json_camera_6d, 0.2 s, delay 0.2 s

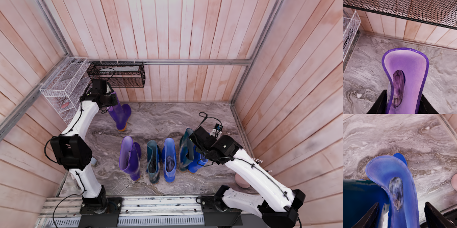R 176 161 704, 15 12 98, 90 39 -18, 60. L -364 -80 898, -6 -6 100, 98 -18 5, 39. Camera 900, 0 -64 -77
{"right": {"position": [0.176, 0.161, 0.704], "rotation": [0.401, -0.915, 0.047, 0.904, 0.387, -0.182], "gripper": 0.060}, "left": {"position": [-0.364, -0.080, 0.898], "rotation": [-0.178, -0.981, -0.071, 0.982, -0.182, 0.050], "gripper": 0.039}}

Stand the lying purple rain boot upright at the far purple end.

{"right": {"position": [0.176, 0.163, 0.705], "rotation": [0.395, -0.917, 0.061, 0.906, 0.378, -0.189], "gripper": 0.060}, "left": {"position": [-0.363, -0.073, 0.907], "rotation": [-0.179, -0.982, -0.055, 0.982, -0.181, 0.047], "gripper": 0.000}}
